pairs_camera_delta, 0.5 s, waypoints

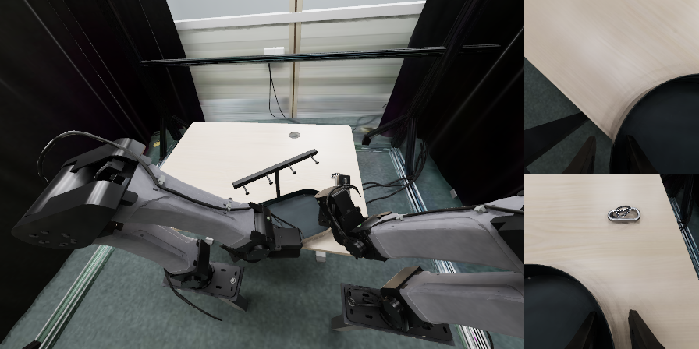R 227 102 595, 23 -14 96, 97 9 -21, 31. L -58 182 560, -22 20 96, 85 -44 29, 30. Camera 556, -9 -65 -75

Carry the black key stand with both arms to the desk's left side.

R: position x=-2 y=+1 z=+2 rotation rx=-0.1 ry=-0.7 rz=-0.2 grip=-31 | L: position x=+2 y=+0 z=+3 rotation rx=-0.2 ry=+0.5 rz=-0.2 grip=-30
